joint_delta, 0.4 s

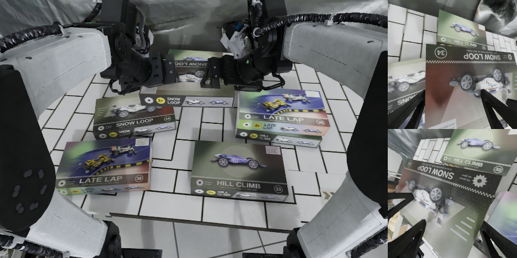R joints 12 93 75 -40 -26 2, 381 -37 168, 38 53 -76, 38 -84 -39, 94. L joints -4 85 67 -34 14 -12, 389 118 171, 58 -29 -76, -6 -95 32, 94. Camera -90 7 558, 64 3 -77, 4 -100 -1

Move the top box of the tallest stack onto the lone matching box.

R613567542590516562500 L602466447509626580500
